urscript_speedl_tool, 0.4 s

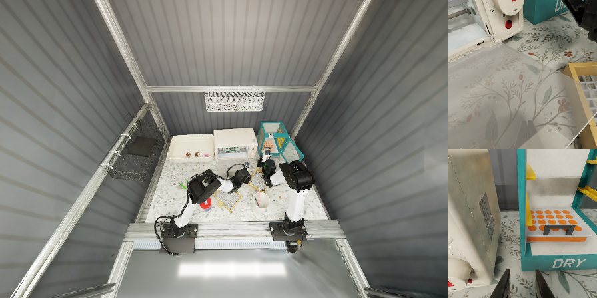R 282 795 585, 3 19 98, 100 0 -3, 25. L 151 857 477, 43 53 73, 86 2 -52, 0. Camera 882, -1 77 63, 100 1 0

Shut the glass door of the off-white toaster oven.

speedl(in_tool([0.000, 0.000, 0.000, 0.00, 0.00, 0.00]), a=5) # right
rq_move(183) # right
speedl(in_tool([0.121, -0.037, -0.011, 0.28, 0.02, -0.16]), a=5) # left
rq_move(255) # left
